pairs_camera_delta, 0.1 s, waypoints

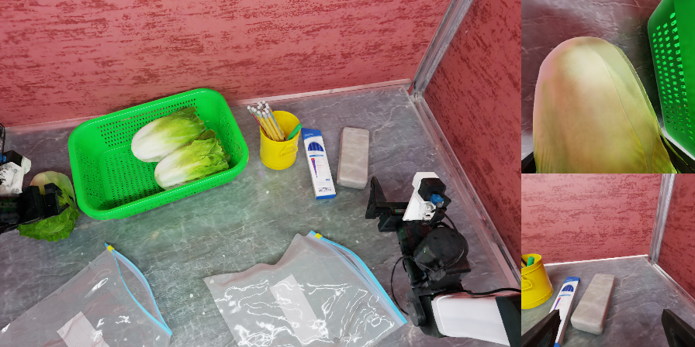R 271 20 702, -4 -83 56, 100 -2 4, 93. L -456 74 772, 19 7 98, 94 -30 -16, 92. Camera 750, 0 -53 -85

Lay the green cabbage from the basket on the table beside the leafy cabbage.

L: position x=+0 y=-9 z=-53 rotation rx=+0.0 ry=-0.6 rz=-0.5 grip=+1
